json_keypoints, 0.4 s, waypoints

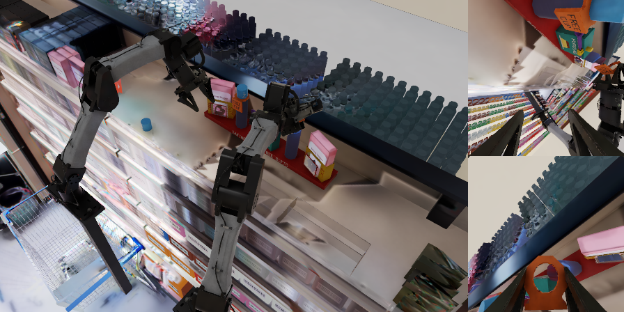R 603 -129 221, 85 -1 -53, -36 -73 -58, 52. L 458 141 215, 6 -66 -75, 50 -63 59, 66. Camera -190 -532 1023, 50 42 -75, 64 -77 0
{"right": {"points": [500.7, -127.6, 284.2, 615.8, -102.4, 241.6, 589.6, -154.9, 200.3]}, "left": {"points": [449.9, 220.4, 305.5, 479.2, 114.5, 241.0, 435.8, 168.5, 190.0]}}

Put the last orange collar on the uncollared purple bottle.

{"right": {"points": [503.5, -128.5, 270.8, 612.0, -121.2, 217.9, 600.8, -142.7, 200.4]}, "left": {"points": [449.9, 220.3, 305.4, 479.2, 114.3, 240.8, 435.7, 168.6, 189.7]}}
